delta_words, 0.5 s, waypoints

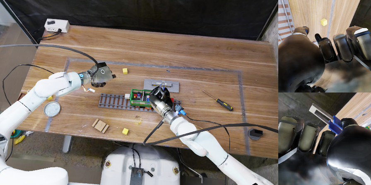R 111 964 488, 24 42 87, 97 -2 -25, 19, tips 37 -142 241, 38 -170 241, 32 -137 144, 51 -142 133, 63 -144 118. L -161 976 536, -5 95 31, 70 -19 69, 20, tips -40 150 233, -40 178 233, -17 148 143, 1 156 132, 19 161 122. Camera 1135, 0 90 44, 100 0 0

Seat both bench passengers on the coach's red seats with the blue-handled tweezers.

R right 1 up 36 near 1 tipright 1 open 2t500500500i500501500 L right 0 tipaway 0 open 2t500501500i500499500
